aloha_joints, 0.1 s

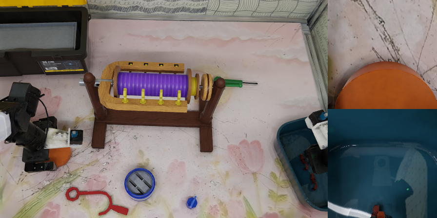R joints -42 85 45 -37 -20 -56, 249 -446 42, 38 11 -92, 28 -96 0, 6. L joints -5 93 51 -46 10 81, 261 250 18, 0 -20 -98, -100 -6 1, 88. Camera -3 -11 843, 43 -4 -90, -1 -100 4
[-0.094, 1.625, 0.885, -0.794, 0.170, 1.421, 1.00, -0.737, 1.483, 0.792, -0.641, -0.357, -0.972, 0.07]

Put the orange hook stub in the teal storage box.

[-0.093, 1.626, 0.881, -0.796, 0.168, 1.427, 1.00, -0.737, 1.483, 0.792, -0.641, -0.357, -0.972, 0.00]
